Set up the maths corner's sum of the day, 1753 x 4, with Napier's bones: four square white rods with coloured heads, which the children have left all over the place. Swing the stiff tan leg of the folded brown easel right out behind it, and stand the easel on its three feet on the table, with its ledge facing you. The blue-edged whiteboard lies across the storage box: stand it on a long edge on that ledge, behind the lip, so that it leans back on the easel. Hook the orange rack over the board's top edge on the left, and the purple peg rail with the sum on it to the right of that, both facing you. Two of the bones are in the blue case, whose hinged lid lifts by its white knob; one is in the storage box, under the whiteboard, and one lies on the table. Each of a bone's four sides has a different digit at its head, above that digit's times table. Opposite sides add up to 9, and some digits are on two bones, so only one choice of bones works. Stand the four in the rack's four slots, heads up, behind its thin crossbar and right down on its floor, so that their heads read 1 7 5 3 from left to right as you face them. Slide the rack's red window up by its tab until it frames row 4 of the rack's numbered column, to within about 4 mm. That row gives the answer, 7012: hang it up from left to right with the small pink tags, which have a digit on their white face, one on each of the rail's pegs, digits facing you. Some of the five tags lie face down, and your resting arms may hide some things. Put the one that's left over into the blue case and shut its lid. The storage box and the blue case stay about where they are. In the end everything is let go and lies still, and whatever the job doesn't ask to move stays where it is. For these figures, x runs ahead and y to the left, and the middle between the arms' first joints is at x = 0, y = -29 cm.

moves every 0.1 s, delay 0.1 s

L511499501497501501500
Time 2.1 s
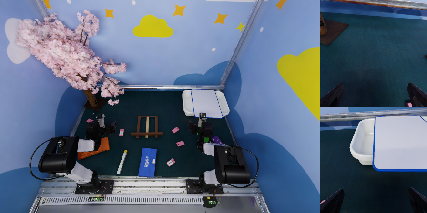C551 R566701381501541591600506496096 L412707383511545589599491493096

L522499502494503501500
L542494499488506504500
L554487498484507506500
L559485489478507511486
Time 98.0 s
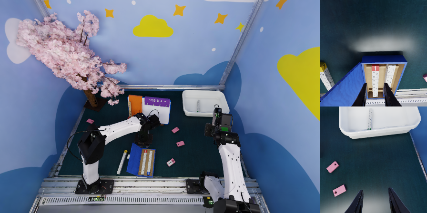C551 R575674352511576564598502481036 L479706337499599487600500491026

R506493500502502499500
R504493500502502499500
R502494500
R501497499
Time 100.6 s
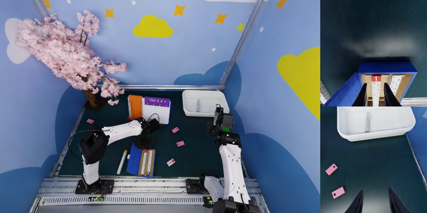C551 R577672352513575565598501479036 L478714335499599486600500491026

L503515500
L502515500
L502511501
L502507501
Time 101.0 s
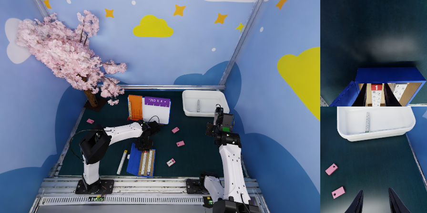C551 R577672352513575565598501479036 L479718334499599487600500491026

L502504502
L501503501
L500503500
L500503500
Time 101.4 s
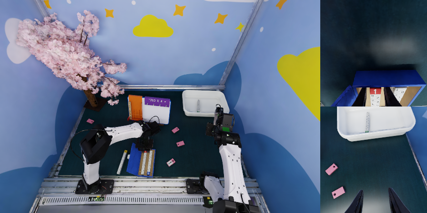C551 R577672352513575565598501479036 L479719335500599487600499491026

L499502500
hold
hold
hold
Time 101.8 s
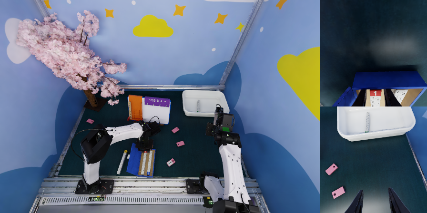C551 R577672352513575565598501479036 L479719335499599487600499491026

L500500500500500500474
L500500500500500500474
L500500500500500500485
L500500500500500500485
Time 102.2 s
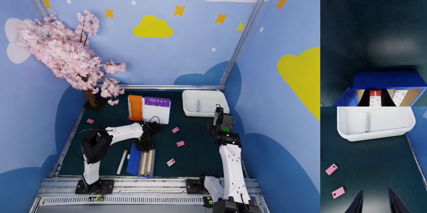C551 R577672352513575565598501479036 L479719335499599487600499491016

L500500500500500500485
L500494500
L500487500
L499477500
L500466500
L501464501
L500465500
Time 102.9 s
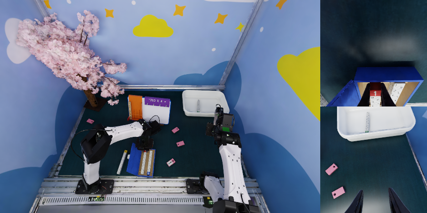C551 R577672352513575565598501479036 L479716335498599486600500491016

L498472499
L498478499
L499482500
L500484501
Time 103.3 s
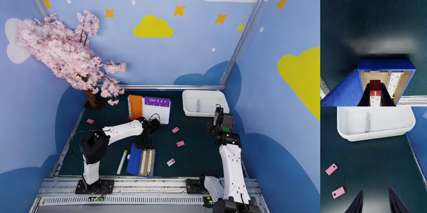C551 R577672352513575565598501479036 L479712334497599485600501491016

L501484502502500498490
L502484502502500498490
L502486502502500498490
L500491501
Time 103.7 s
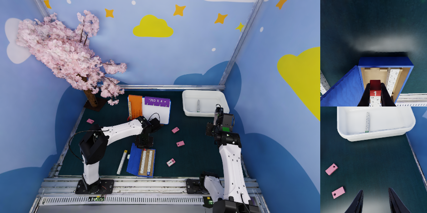C551 R577672352513575565598501479036 L479710335498599486600501491016

L499497500
hold
hold
hold
